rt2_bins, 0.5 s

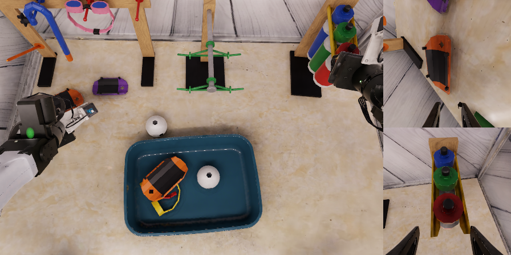R 496 -356 258, 79 -11 -60, -16 -99 -3, 66. L 414 381 74, 58 32 -75, -64 -39 -66, 29. Camera 154 -4 754, 34 1 -94, 2 -100 0

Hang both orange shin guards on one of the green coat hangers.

0 109 161 130 118 144 165 60 128 128 128 128 128 128 175
